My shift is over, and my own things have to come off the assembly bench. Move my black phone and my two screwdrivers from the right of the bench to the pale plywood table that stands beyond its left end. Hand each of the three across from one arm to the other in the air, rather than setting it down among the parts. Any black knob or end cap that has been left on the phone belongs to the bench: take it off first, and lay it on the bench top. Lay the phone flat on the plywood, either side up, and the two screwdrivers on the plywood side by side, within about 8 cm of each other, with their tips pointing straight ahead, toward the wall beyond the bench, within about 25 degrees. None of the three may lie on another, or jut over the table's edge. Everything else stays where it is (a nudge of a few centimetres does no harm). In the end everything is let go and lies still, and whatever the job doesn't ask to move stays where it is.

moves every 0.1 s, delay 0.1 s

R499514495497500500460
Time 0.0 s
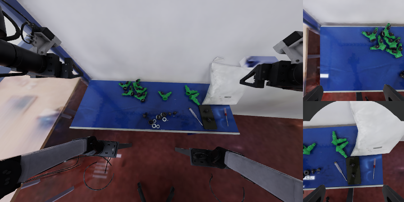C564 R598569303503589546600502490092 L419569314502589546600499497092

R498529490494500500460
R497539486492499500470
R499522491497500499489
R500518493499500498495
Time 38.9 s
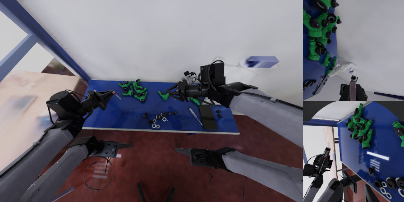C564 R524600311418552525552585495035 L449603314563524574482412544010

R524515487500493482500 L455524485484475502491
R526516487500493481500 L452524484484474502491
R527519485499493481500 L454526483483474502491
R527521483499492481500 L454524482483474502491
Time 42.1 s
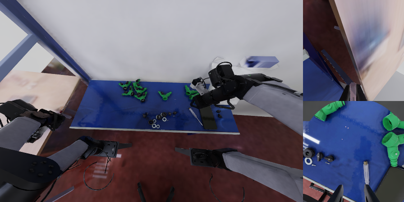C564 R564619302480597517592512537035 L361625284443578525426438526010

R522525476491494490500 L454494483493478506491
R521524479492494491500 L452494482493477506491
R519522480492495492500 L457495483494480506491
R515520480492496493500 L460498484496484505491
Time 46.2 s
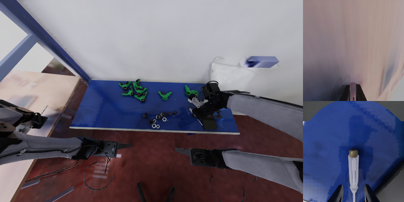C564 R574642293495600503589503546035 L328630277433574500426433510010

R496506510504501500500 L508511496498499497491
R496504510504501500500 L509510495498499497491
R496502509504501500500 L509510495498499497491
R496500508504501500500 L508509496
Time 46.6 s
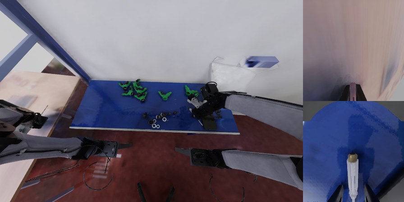C564 R574644294495600503589503546035 L328630277433574500426433510010

R497499508504501500500 L506507497
R497499507504501500500 L503503498
R496499507504501500500 L503502499
R497499507504501500500 L502502500
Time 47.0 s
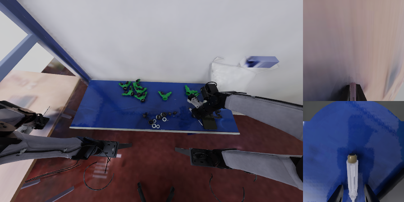C564 R574644294496600504589502546035 L330632276434575498425434510010

R497499506503501501500 L502502500
R498499506503501501500
R497499505503501501500
R498499505
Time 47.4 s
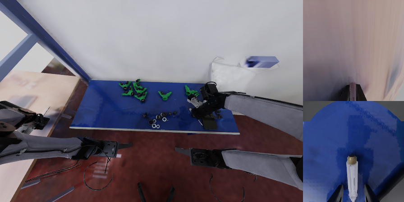C564 R574644295496600505589501545035 L330632275434575498425435510010

R498499504
R499499502
hold
hold
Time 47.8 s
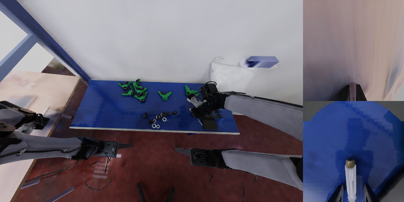C564 R573644296496600507590500544035 L330632275434575498425435510010

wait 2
L501503500
L501505500
L501505500
L501506499
L501506500
L501506500
L501506500
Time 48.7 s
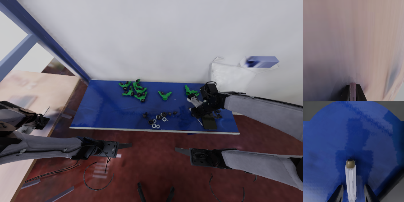C564 R573644296496600507590500544035 L330632275434575498425434509010

L502506499
L502506500
L503506500
L504506500
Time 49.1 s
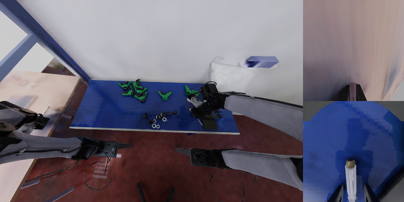C564 R573644296496600507590500544035 L329632275433574498426433509010

L504506499
L504506499
R500500501500500500465 L504503499
R500500501500500500465 L505500500
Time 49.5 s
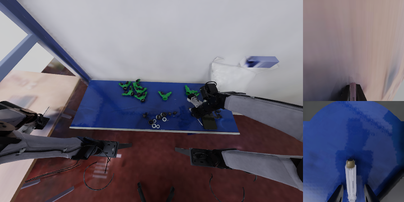C564 R573644296496600508590500544024 L329632276432574498426433509010

R500500501500500500487 L504496500500501498520
R500500500500500500488 L504492500500501498520
R500500501500500500488 L517486500501503497516
R500500500500500500488 L535485501501505495500
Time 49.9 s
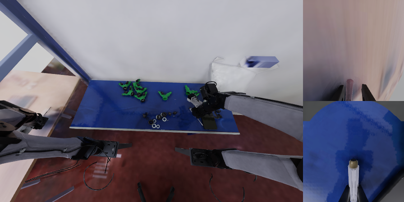C564 R573644296496600508590500544012 L328631276431572498428431508028

L539483501501505495500
R498485501500500501490 L541479508504510496500
R496471501500501502490 L538475513508515498500
R496468502 L529473514509514500500
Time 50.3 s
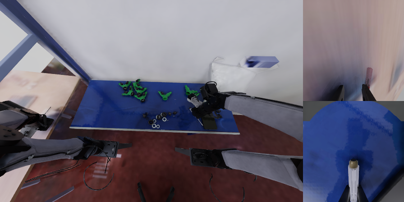C564 R573643296496600507590501545012 L341631274437578500423438513029

R490461506501504506490 L527470518511518501500
R486460504499506508490 L527471522511521501500
R486465501498506509490 L526475520510520501500
R481464502498507511490 L529473521511521502500
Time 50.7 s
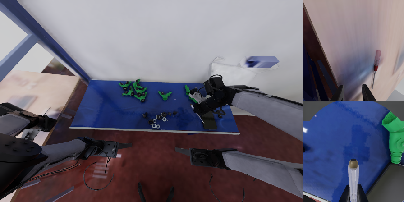C564 R571632298491599510591504542012 L351627276442580514422440518029

R476464502497508513490 L532473523512523501500
R478470502497507512490 L527474520511520502500
R474470505498508514490 L529473522512522502518
R470471505497509516490 L534474524513525501518
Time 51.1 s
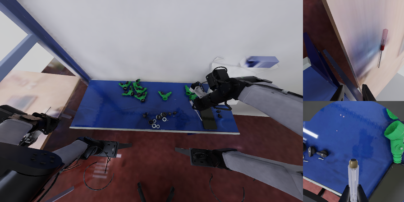C564 R565624300482598510592513537012 L359624279447580528424441525029

R475476504498507513490 L528476520511521502509
R473476507498508515490 L531474522513522502500
R471478507497509516490 L535474523513524501500
R476481507498507514490 L528476520512520502500
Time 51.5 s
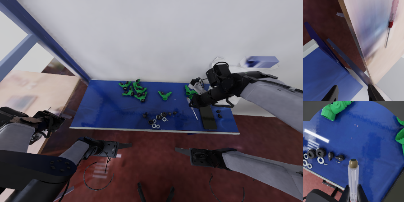C564 R557617301469595510592526529012 L370622284457579544427441535046

R473481510498507515490 L532474521513521502500
R472482511497508516490 L537474523514523502500
R476484511498506514490 L530475519512520503500
R474484512498506515490 L534474521514522503500
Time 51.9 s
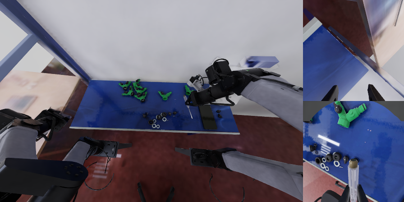C564 R551613302458590510589539522012 L379620287468576556431441541046

R472485515498507517490 L538474523515524502500
R476487515499505514490 L532476520513521503500
R475486518500506515490 L535474521514522502500
R473484519500506517490 L539474522515524502500
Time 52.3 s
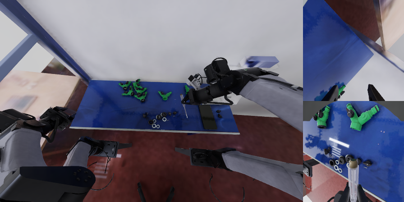C564 R545610302448585510585550515012 L388618291481573566436440548046

R477486518500505514490 L533475519514520503500
R475487518500505515490 L536474519515522502500
R473486518499505517490 L539473520516523502500
R477488516500504514490 L533475518515520502500
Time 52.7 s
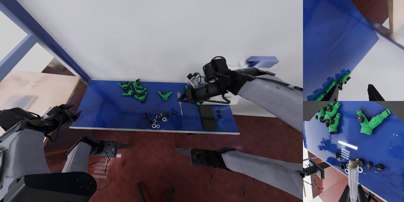C564 R539608304439579511579560509012 L397616295496568573443438554046

R477489516499504515490 L536474518516521502500
R475490515498505517490 L539472519517523501500
R479493513498504514490 L533473517516520502500
R478495512497503515490 L535472517518521502500
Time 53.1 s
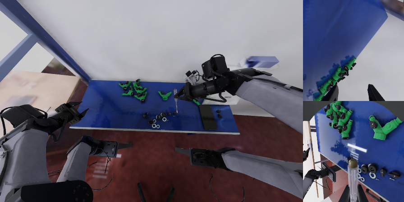C564 R533604307430570514571570504012 L408615299513562577450437559046

R477495512496504516490 L537470519519522502500
R480497510497503514490 L531471518518519503500
R479496510497503515490 L532468519520519502500
R477494512497503516490 L534467520521520501500
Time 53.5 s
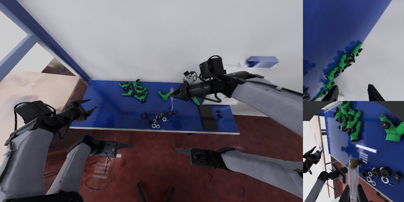C564 R528603309423562514563578498012 L418614302529557577458435564046

R481495511498502513490 L529468518520517501500
R480494512498502514490 L531466519521519500500
R479493513497502516490 L534466520522520499500
R482495511498501513490 L529468517520517500500
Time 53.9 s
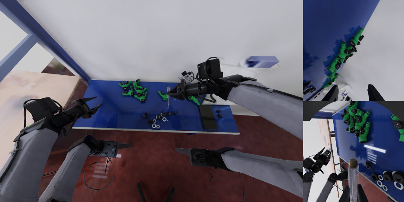C564 R524601310417554515553584493012 L428612306543549576467430564046

R481495511498501514490 L532468518520519499500
R479493511498502516490 L535467519521520498500
R483494509499501513490 L530468517520518498500
R482494510498501514490 L533467516521519497500
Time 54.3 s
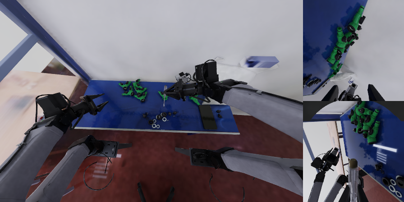C564 R519601311412545515543589487012 L438611309557542570476427564046

R481491512499501515490 L535464518523520497500
R484493510500501512490 L531464515522518498500
R484493509499501513490 L533463515522519497500
R483491510500501514490 L536462515524521496500
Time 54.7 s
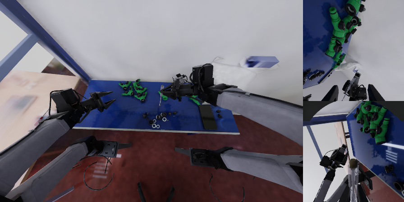C564 R515600313408536516533593482012 L447611313569536562483424563046

R486493509500500511490 L532465512522519496500
R485493509500500512490 L534462513523520495500
R484491509500500513490 L537458514526522495500
R487493508501500511490 L532461512523519496500
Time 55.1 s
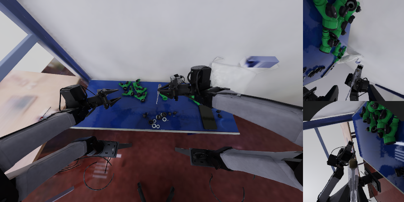C564 R511599314405528517524595478012 L456611316580529553489421561046

R487494507500500511490 L535456514525521495500
R486492508501500512490 L537451517528522494500
R488493506502500510490 L532454515526519494500
R487494506501500510490 L535457512525521494500
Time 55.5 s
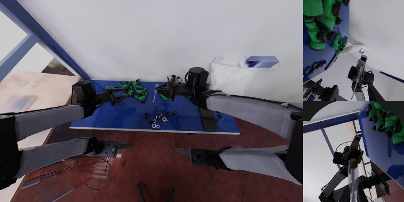C564 R507599316403520517515595474012 L467611319589522540496418557046

R488493506501500511490 L535457510525521493500
R490494506502501510490 L533458510524520494500
R492496505502501508490 L530461507523519493500
R494494505503501507490 L526462505522517493500
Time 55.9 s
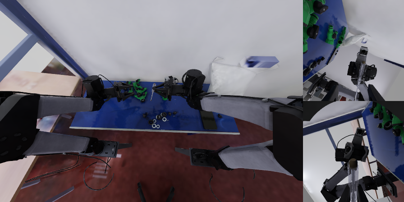C564 R504598316402513516508595471012 L476609322595516527500413550046

R495494506504501506490 L525465504521517494500
R496497506503501505490 L522466503520515494500
R496498505503501504490 L518466502519513495500
R496499505503501504490 L516468501517512495500
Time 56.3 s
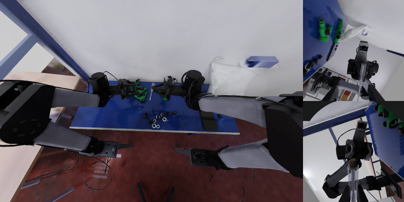C564 R503597316402509516504595470012 L483607324598511517502410544046

R496499504503501504490 L514470500516511495500
R496500505503501504490 L514471500516511495500
R496500505503501504490 L513473500515510496500
R496501505502502504490 L514472500515510496500
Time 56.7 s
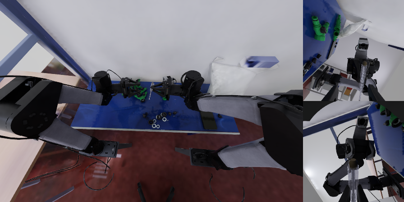C564 R502597317402507516502595469012 L486607324599509511503409541046

R497500505503502503490 L511472500515509496500
R498500505503502502490 L507474500514507496500
R499501505503502502490 L505474500513506496500
R500501505503502502490 L504474500513506496500
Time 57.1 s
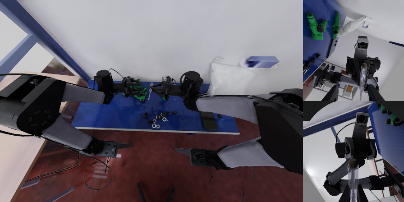C564 R501596316401506515501595469012 L488606324599508508504408539046

R500501505504502502490 L504475500513506497500
R500501504503502501490 L504475500512505497500
R500499503503502501490 L503478500511504497500
R500498503 L502484498509503498500
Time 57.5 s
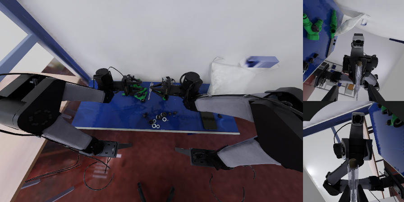C564 R501597317401505516500595470012 L489603325600506505503406534046

R500499502 L501489498506502499500
L501492499503501499500
L500494500
L500495500
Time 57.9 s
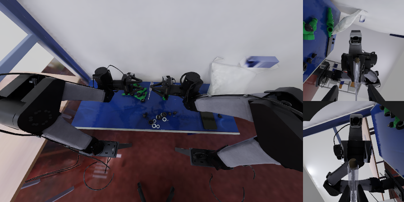C564 R501596318402504517498596472012 L489601324600504503503404529046

L500496500
L500497500
L500498501
L500499501
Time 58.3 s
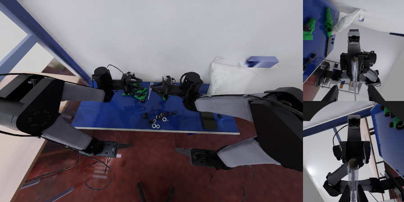C564 R501596318402504517498596472012 L489600324600504503503404528046

hold
hold
L510500501
L519500502501499501500
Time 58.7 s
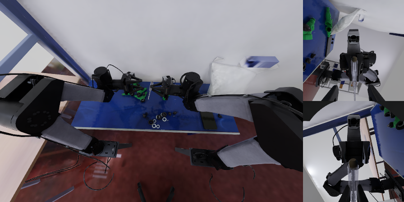C564 R501596318402504517498596472012 L489600324600503502503404528046

L524500502
L517502506
L512506509499496501500
L510508510498495501500
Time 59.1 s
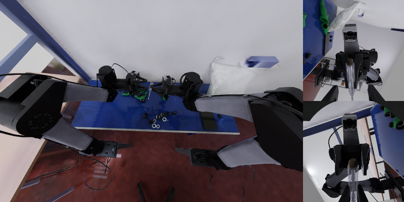C564 R501596318402504517498596472012 L496597322600503499503403525046

L511510509498496502500
L510512508497496502500
L509513509497496502500
L508515509496495502500
